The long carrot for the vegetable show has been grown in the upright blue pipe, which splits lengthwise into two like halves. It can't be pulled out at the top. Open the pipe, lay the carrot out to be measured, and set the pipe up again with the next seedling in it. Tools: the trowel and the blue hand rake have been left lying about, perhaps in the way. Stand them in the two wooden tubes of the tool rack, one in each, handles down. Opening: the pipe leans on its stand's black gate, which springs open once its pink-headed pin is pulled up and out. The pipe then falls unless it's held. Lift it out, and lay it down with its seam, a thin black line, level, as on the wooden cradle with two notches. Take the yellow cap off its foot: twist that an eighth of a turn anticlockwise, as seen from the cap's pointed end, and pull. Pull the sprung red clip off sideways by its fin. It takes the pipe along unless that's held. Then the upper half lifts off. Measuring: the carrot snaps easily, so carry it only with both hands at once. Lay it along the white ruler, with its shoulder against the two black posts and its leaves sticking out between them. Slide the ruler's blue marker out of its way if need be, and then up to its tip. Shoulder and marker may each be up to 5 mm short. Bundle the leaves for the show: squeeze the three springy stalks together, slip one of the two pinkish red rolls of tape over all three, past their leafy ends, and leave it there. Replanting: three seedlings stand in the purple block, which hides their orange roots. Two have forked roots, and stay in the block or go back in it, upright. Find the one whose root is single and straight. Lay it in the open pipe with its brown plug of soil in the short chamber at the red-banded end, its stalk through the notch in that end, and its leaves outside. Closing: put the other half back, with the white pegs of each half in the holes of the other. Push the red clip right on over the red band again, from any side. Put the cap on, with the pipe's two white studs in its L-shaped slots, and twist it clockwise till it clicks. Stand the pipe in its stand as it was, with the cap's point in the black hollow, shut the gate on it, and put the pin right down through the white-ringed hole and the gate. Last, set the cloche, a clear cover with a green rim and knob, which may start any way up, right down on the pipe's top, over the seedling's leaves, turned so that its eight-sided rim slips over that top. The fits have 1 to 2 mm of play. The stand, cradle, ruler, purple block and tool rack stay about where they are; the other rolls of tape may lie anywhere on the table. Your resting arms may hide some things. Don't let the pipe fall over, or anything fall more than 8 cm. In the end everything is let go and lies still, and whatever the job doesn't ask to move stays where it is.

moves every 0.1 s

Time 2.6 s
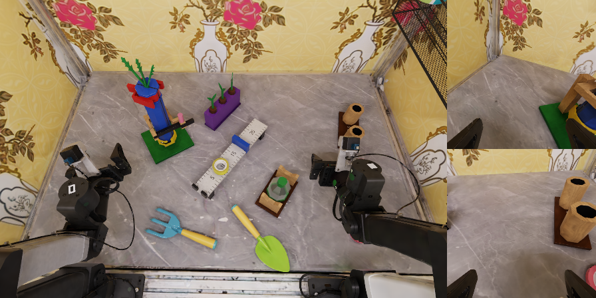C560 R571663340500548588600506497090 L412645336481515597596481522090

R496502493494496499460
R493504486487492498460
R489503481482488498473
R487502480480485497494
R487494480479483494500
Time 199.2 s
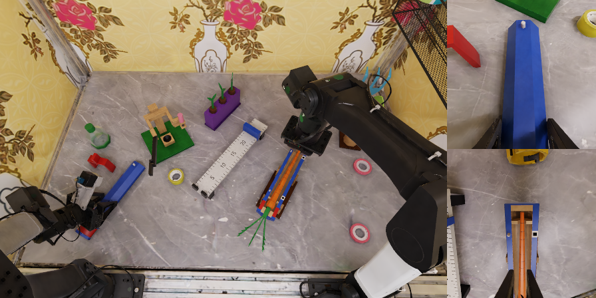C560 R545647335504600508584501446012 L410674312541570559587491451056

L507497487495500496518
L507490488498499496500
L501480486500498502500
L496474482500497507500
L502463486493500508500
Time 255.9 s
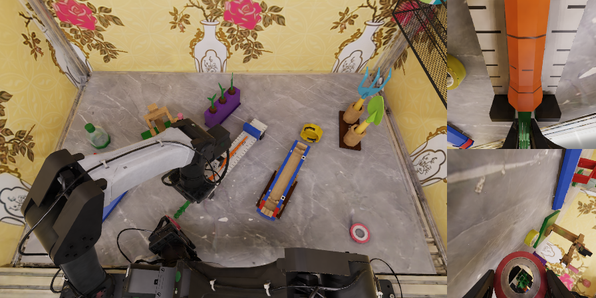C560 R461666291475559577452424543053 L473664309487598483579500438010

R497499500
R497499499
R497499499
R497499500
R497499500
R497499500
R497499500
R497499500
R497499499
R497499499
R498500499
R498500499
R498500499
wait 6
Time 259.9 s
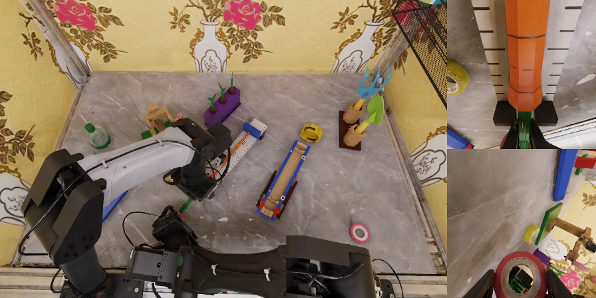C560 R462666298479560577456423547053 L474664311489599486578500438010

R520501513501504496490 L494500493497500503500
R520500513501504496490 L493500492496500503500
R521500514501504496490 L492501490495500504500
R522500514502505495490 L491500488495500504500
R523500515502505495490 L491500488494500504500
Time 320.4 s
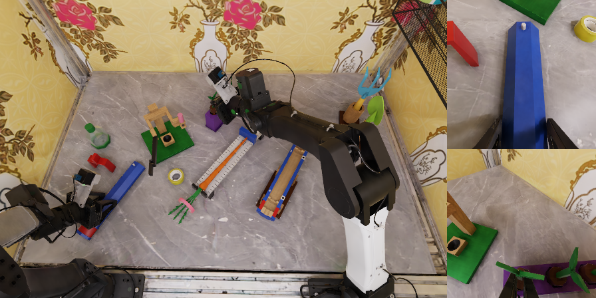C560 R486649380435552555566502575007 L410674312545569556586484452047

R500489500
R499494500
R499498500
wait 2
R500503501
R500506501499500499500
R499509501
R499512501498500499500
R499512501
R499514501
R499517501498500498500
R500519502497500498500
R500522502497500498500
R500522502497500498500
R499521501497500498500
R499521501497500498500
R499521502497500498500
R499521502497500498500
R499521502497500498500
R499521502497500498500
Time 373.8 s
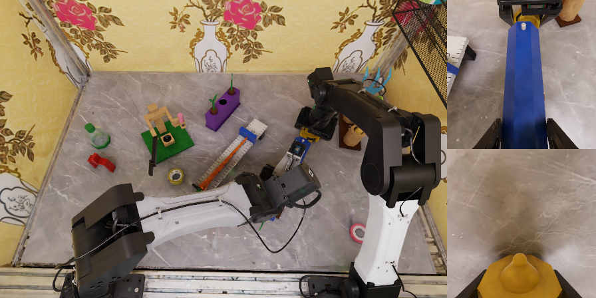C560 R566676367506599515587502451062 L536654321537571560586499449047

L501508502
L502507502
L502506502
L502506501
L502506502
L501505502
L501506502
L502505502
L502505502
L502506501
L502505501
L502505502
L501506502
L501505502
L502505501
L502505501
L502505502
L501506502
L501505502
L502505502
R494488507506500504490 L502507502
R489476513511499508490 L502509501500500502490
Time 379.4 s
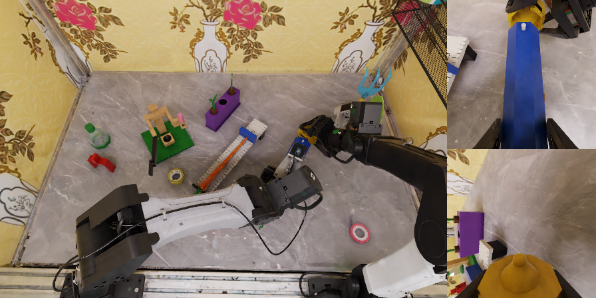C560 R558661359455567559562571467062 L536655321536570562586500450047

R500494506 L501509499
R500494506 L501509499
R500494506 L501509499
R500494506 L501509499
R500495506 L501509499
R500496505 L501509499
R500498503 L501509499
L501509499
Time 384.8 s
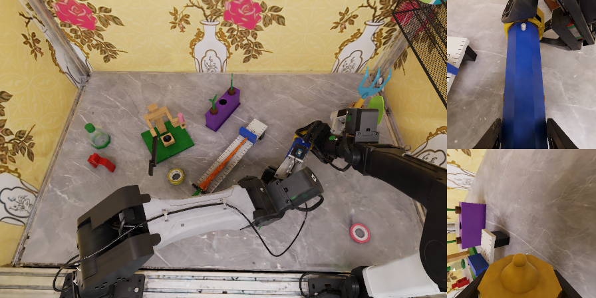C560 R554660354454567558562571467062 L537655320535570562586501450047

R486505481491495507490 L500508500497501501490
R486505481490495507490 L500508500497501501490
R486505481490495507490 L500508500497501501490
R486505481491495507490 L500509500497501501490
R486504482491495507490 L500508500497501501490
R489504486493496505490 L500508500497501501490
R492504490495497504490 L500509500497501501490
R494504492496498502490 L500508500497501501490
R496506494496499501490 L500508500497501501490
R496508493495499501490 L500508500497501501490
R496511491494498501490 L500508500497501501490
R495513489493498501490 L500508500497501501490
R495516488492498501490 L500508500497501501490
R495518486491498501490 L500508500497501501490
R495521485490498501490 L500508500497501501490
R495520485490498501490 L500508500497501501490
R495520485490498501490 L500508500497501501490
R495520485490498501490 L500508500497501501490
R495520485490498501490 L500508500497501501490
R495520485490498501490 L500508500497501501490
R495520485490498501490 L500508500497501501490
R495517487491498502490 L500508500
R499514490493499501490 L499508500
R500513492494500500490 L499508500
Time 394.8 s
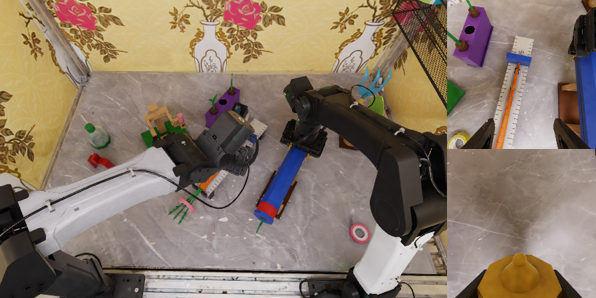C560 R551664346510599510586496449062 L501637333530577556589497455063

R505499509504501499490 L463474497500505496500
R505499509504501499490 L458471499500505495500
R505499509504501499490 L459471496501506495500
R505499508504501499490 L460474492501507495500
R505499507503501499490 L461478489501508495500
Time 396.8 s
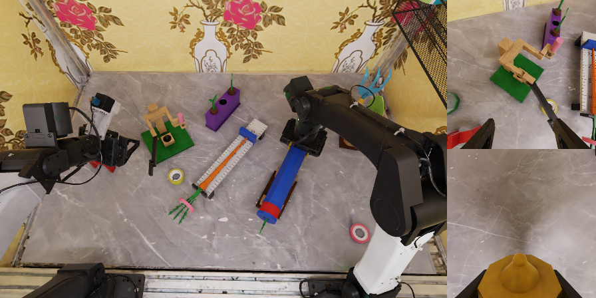C560 R551664347510599512586497449062 L432631337535569563591491459063

R503499502 L471489498516504499500
R502499502 L479487499515504500500
R502499502 L484489500515505501500
R502499502 L486492500515505501500
R502499502 L480496498514503502500
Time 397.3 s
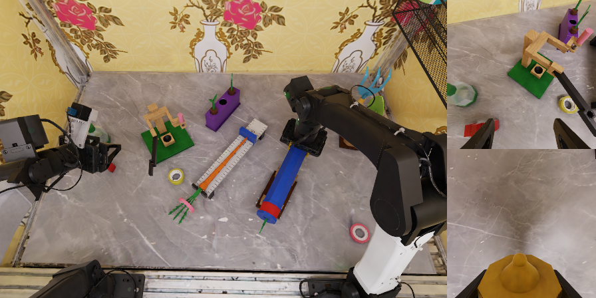C560 R551664347510599512586497449062 L419636337532565569593492464063

R502499502 L477497499514502502500
R502499502 L479498500514502503500
R502499502 L480502500513502503500
R502499502 L481506500512502503500
R502499501 L481507500512502503500
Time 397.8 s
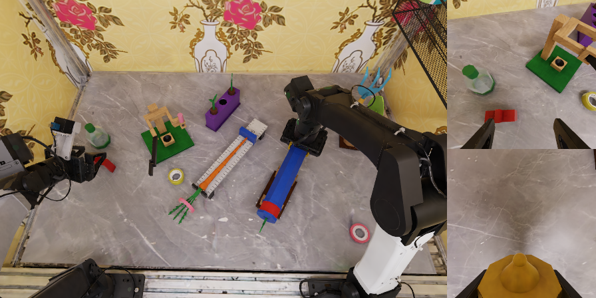C560 R552664347510599512586497448062 L406644335526562574595495470063

L482507500511501503500
L486505500511501504500
L489502501510502504500
L495495503510503503500
L496493503509504503500
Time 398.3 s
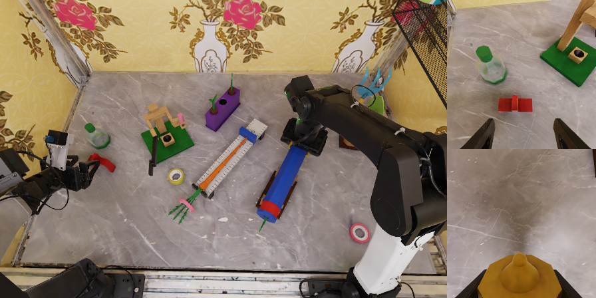C560 R552664347511599512585497448062 L399651333522561576597496475063

L498492503508504503500
L498494501507503503500
L500495501507503502500
L500495501507503502500
L500495501507503502500
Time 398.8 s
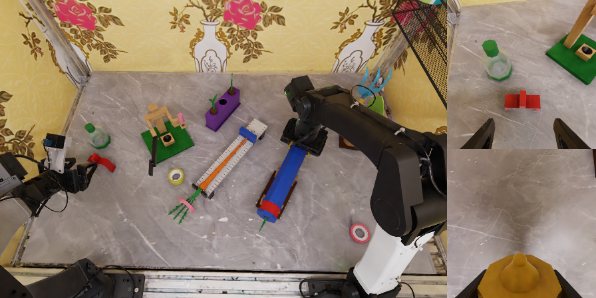C560 R552664347511599512585497448062 L396654332520561577597497477063

L500494502507503502500
L500493502507503502500
L502491503507504502500
L504489503507504502500
L506488503507505502500
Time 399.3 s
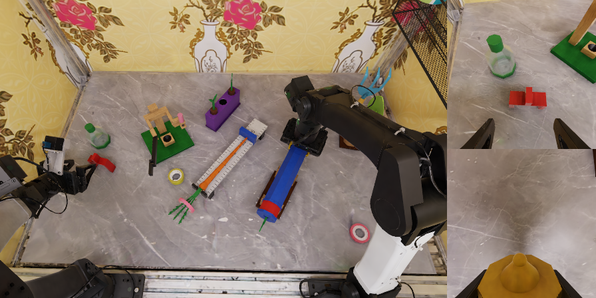C560 R552664347511599512585497448062 L394656332518561577598498479063

L506488503507504501500
L507488502507504501500
L506488502506504501500
L506488502506504501500
L506487503506504501500
L506487503506504501500
L506487503506504501500
L506487503506504501500
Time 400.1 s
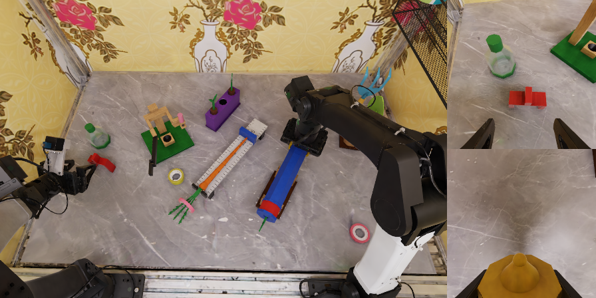C560 R552664347511599512585497448062 L394656332518561577598498478063

L506487503506504501500
L505488503506504501500
L504489502505503502500
L502493501504502501500
L502495501503501501500
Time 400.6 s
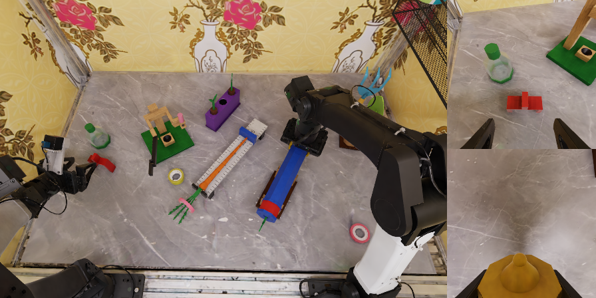C560 R552664347511599512585497448062 L395654333521558579597499475063

L501497500
L501498500
L501497500
L501497500
L501497500
L500497500
L501497500
L501497500
L501497500
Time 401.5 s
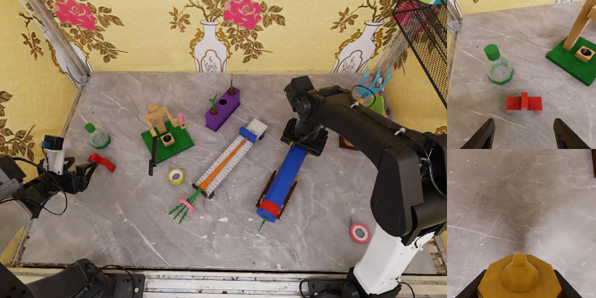C560 R552664347511599513585497448062 L396654333521557579597499475063

L500503499495499502466
L500509498488498503466
L498515497482496504482
L496517498479495504500
L496518502477496505500
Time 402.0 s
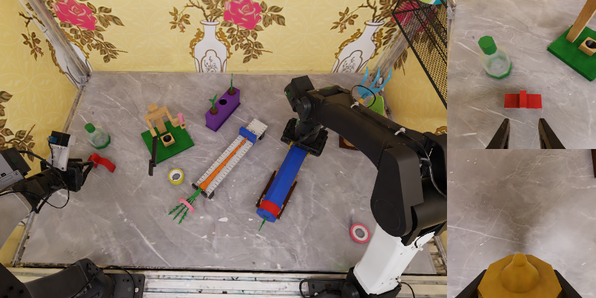C560 R552664347511599513585497448062 L396655333519565573597499476030

L498518506476497505500
L499516509478498506500
L498515508480497505500
L497514502484496504500
L496511501488496502500
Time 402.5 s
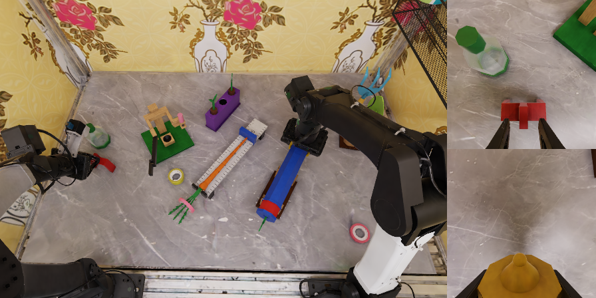C560 R552664347511599513585497448062 L398660338515581556597500474030

L497508501491497502500
L498506505493498501500
L500505507494498501500
L500504507495498501500
L500504506495498501500
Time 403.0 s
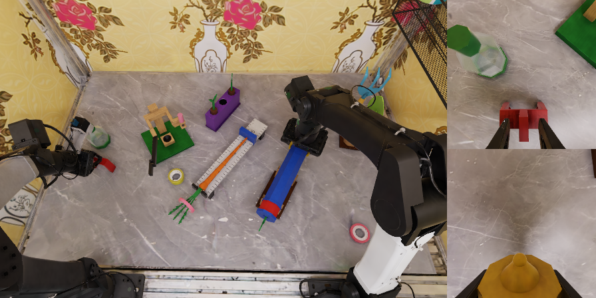C560 R552664347511599513585497448062 L398662341515584552596500473030

L498503504496498501500
L497503502496498501500
L497503500496498501500
L498502500496498501500
L498502500497498501500
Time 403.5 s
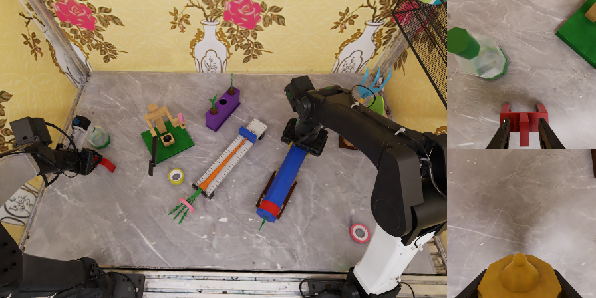C560 R552664347511599513585497448062 L398662341514584552596500473030

L498502500497498501500
L498502500497498500500
L498502500497498500500
L498502500497498500500
L498502500497498501500
L498502500497498501500
L498502500497498501500
L498502500498498500500
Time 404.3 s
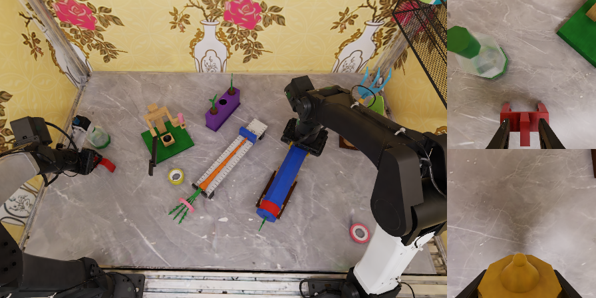C560 R552664347511599513585497448062 L398662341514585551597500474030

L498502500
L499502500
L499502500
L499502500
L499502500
L498502500
L498501500
L499501500
hold
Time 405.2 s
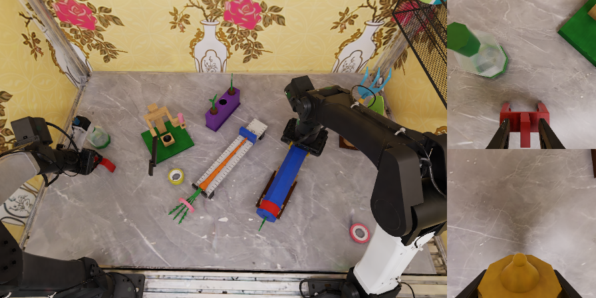C560 R552664347511599513585497448062 L398662341514585550597499475030

hold
L499500501499500501470
L499500501499500501470
L499500501499500501487
L500500500499500501492
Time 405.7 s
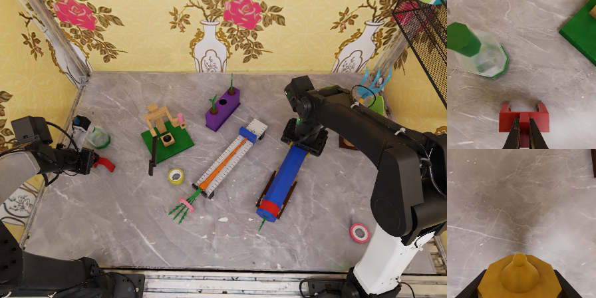C560 R552664347511599513585497448062 L398662341513586550597499475008

L500499500499500501492
L499499500499500500492
hold
hold
hold
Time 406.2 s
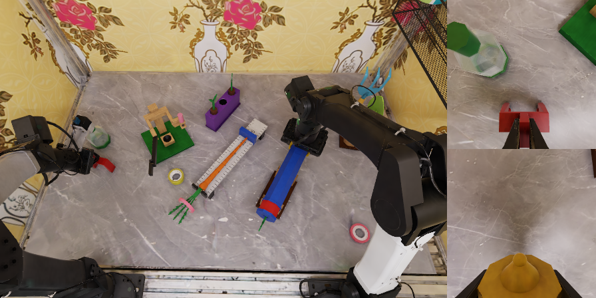C560 R552664347511599513585497448062 L398662341513586549597499475008

hold
L498487495501499503492
L498475490502498506492
L506458481501496506492
L515445474500494505492
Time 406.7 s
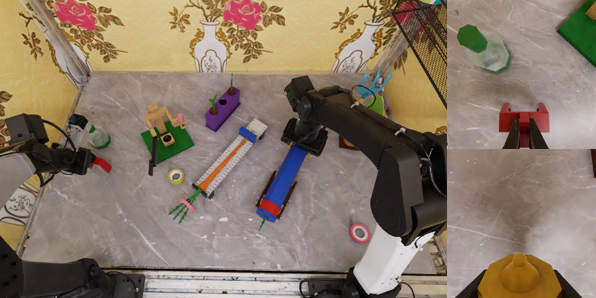C560 R552664347511599513585497448062 L398655338509586550597503477008

L524441469496493502492
L528443465493492500492
L532449464491492499492
L535454463490492499492
L542460469491494499492
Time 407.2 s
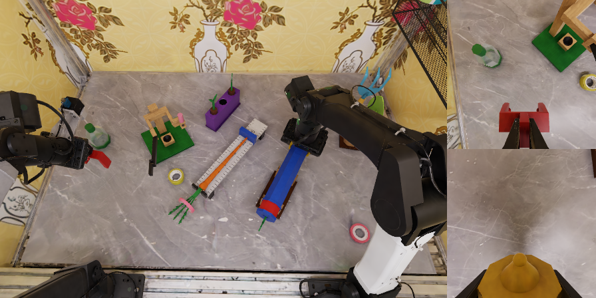C560 R552664347511599513585497448062 L412631330506587549598505480008

L547465475492495500492
L545477483494497501492
L540485488495498501492
L534492493496498501492
L520496497497497502492
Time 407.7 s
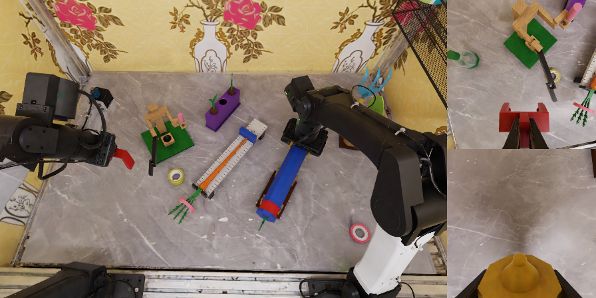C560 R552664347511599513585497448062 L432621326509590543597503474008

L522496499499498502492
L526495500500499502492
L536493501501501501492
L525495502
L524496503502499501492
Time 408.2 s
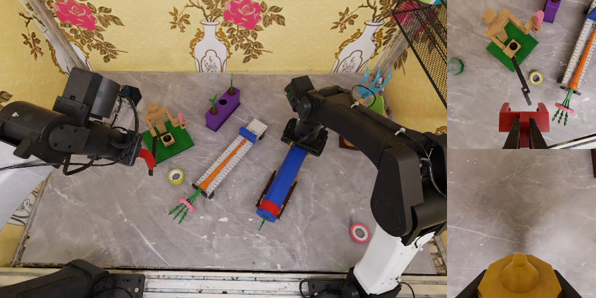C560 R552664347511599513585497448062 L446620325511590542595503470008

L527495503503499501492
L537493505505501500492
L530494505504500500492
L529495505505499500492
L532496504505499499492
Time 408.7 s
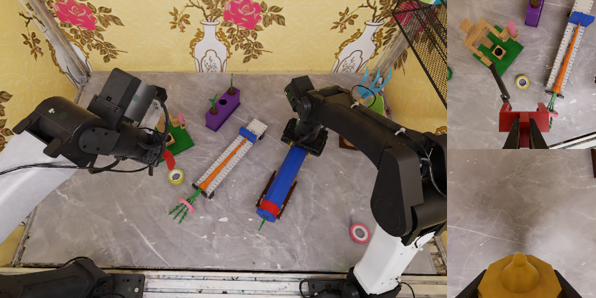C560 R552664347511599513585497448062 L459619325512590542594503465009

L539496502505500499492
L529496503505499499492
L529496503505498499492
L531497501504499500492
L540497499504501500492
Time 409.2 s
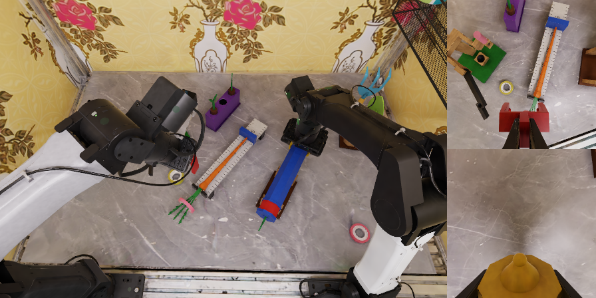C560 R552664347511599513585497448062 L472620323515590542592503461009

L528498501503500500492
L526499499503499500492
L529498497504499500492
L538498495505500500492
L529500496504500500492
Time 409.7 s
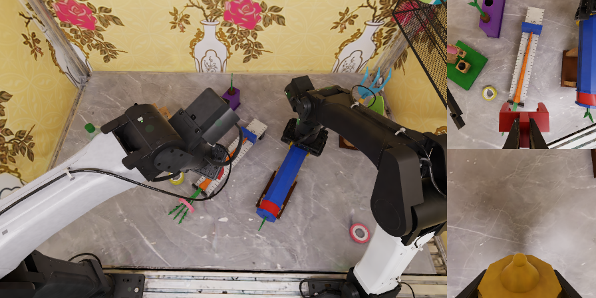C560 R552664347511599513585497448062 L489621318518589542589503455009

L526501496504498500492
L528500494505498499492
L536499492506499498492
L529500493505499499492
L528500493505498498492
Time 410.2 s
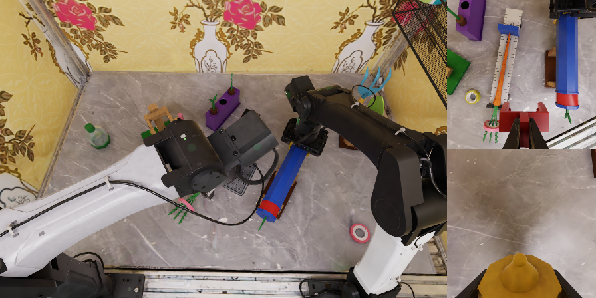C560 R552664347511599513585497448062 L502622313519589542588503453009

L529500491505498498492
L534501488506498498492
L528501490505499498492
L525502492505498497492
L525500494505497496492
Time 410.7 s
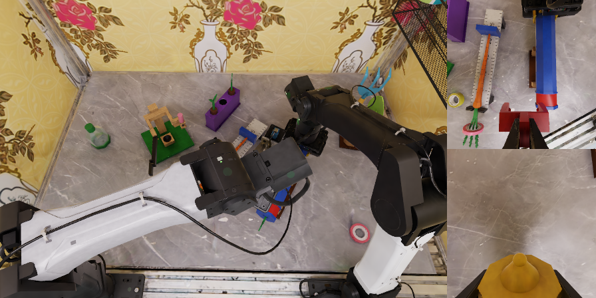C560 R552664347511599513585497448062 L513624306522588543587503451009

L531500492506498495492
L535501489505499495492
L524501494505498496492
L517506498503498497492
L512510501502498497492
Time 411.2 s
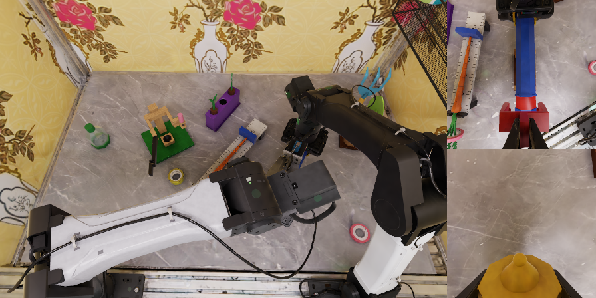C560 R552664347511599513585497448062 L523626301526586544586499450009

L511513501502499498492
L509514500
L504517499501499501492
L501517500500499502492
L499517501
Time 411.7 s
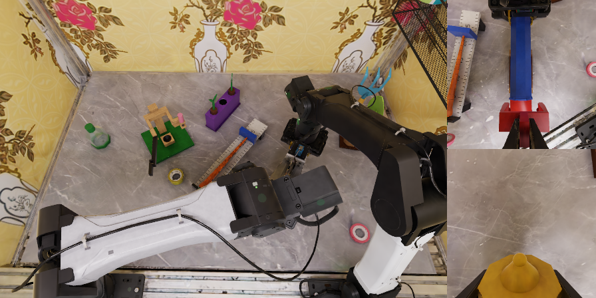C560 R552664347511599513585497448062 L525629300527586544586498450009

L499517501500499503492
L498517500500499503492
L498517500
L497517500500499503492
L498513500
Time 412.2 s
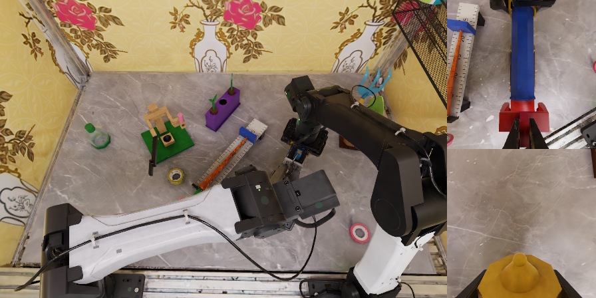C560 R552664347511599513585497448062 L525633300525587543587500450009

L499509500
L499508500
L499507500
L499507500
L499507500
L499508500
L499508500
L499508500
L499508500
L499508500
L499507500
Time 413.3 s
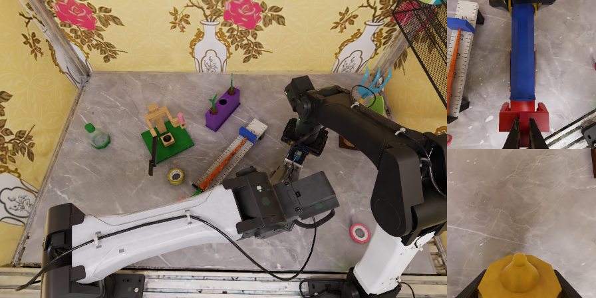C560 R552664347511599513585497448062 L525634300524587543587500450009

L499504501
hold
hold
L499499502
L499499501
L499499501
L499499501
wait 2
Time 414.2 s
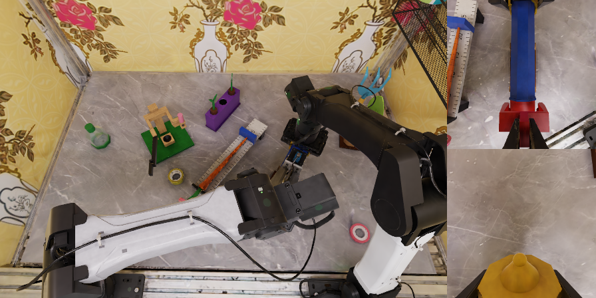C560 R552664347511599513585497448062 L525636300524587543587501450009

hold
hold
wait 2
L499503500
L498506500
L499506500
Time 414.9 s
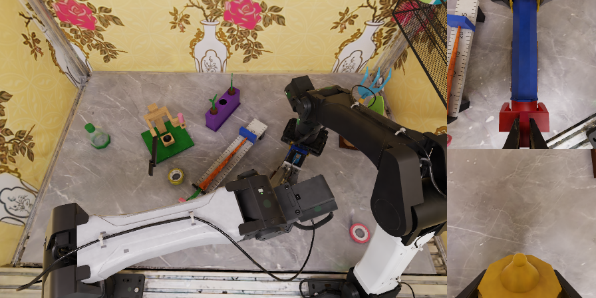C560 R552664347511599513585497448062 L524637300522587543587502451009

L500505500500501500492
L501503500
L501503500
hold
hold
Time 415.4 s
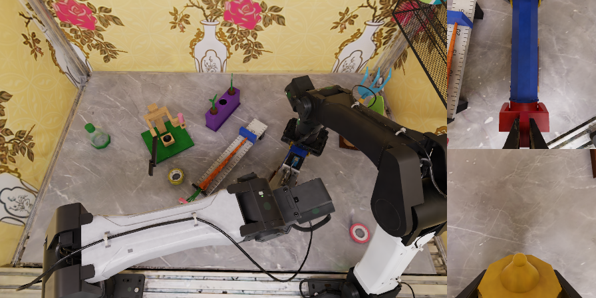C560 R552664347511599512585497448062 L524640300522587543587502451009

L500498500
L500498500
L500497500
L500497500
L499497500
L499497500
L499497500
L499497500
L499497500
L499497500
L499497500
L499497500
L499497500
L499497500
L499497500
L500497500
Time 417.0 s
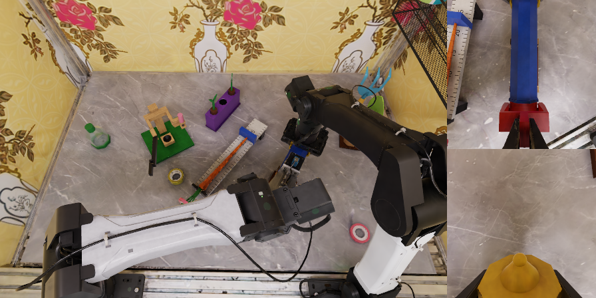C560 R552664347511599512585497448062 L524640300523587543587502450009

L500498499
L500498499
L500498499
L500498500
L500498500
hold
L500498499
L499502498499500500492
L498505498499500501492
L497509498498500502492
L497513497498500503492
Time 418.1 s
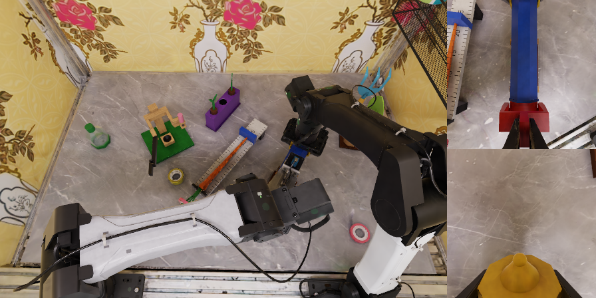C560 R552664347511599512585497448062 L524640300523587543586502450009

L496517497498500503492
L495520496497500504492
L495522497497500504492
R499502501 L495525496497500505492
R499502501 L495528496497500505492
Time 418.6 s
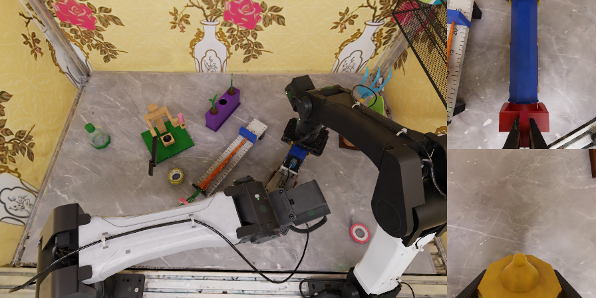C560 R552664347511599513585497448062 L524642300524587543586501450009

R500502501 L494531496497500506492
R500502501 L495528497497500505492
R500502501 L495525497497500505492
R499502501 L495521497497500505492
R499502501 L495519496497500505492
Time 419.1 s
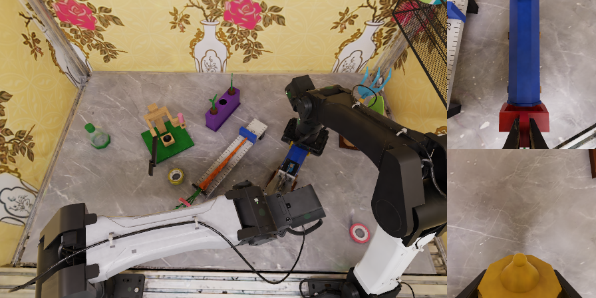C560 R552664347511599513585497448062 L524646299524587543586501450009

R499502501 L496516497497499505492
R500502501 L497514497497499504492
R500502501 L499510499498499503492
R500502501 L501506501499499501492
R499502501 L501506500
R499502501 L501506500
R499502501 L500507500
L500507500
R500502501 L500507500
L501507499
L501507499
L501506499
L500506500
L500506500
L500507500
L501506499
L501506499
L500506500
L500506500
L500507500
L501507499
L501506499
L501506499
L500506500
L500506500
L500506500
L500507500
L500506500
L500506499
L499510498499500503492
L498514498498500504492
L496517498498500504492
L494520497497500505492
L493524496497500506492
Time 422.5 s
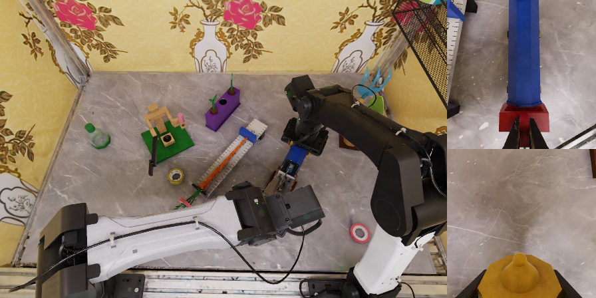C560 R552664347511599512585497448062 L524647299524587543586501449009

L492525495496500507492
L492524495496500507492
L491524495496500507492
L491524495496500507492
L491524495496500507492
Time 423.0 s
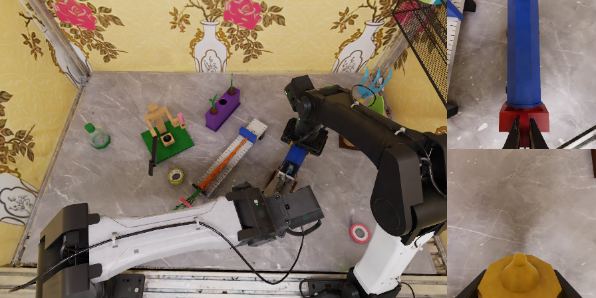C560 R552664348511599512585497448062 L524647299525587543586500449009

L492521496497500506492
L494518496497500506492
L496513498498500504492
L498508499499499503492
L498508499499499503492
L498509499499499503492
L498509500499499503492
L498509500499499503492
L498508500499499503492
L498509500499499503492
L498509500499499503492
L498509499499499503492
L498508499499499503492
L498509500499499503492
L497509500499499503492
L498509500499499503492
L498509500499499503492
L498509500499499503492
L498509500499499503492
L498509499499499503492
L498508499499499503492
